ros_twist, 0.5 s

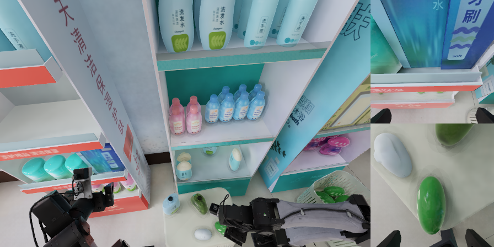R 59 -107 119, 13 19 -97, 85 -53 1, 73. L 190 367 309, 84 1 -55, 1 -100 -1, 92. Camera -76 63 884, 68 -4 -73, -10 -99 -3

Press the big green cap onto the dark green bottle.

right_twist: {linear: {x: -0.002, y: 0.000, z: -0.064}, angular: {x: 0.00, y: -0.01, z: 0.03}}
right_gripper: {position: 0.074}
left_twist: {linear: {x: 0.000, y: 0.000, z: 0.000}, angular: {x: 0.00, y: 0.00, z: 0.00}}
left_gripper: {position: 0.092}
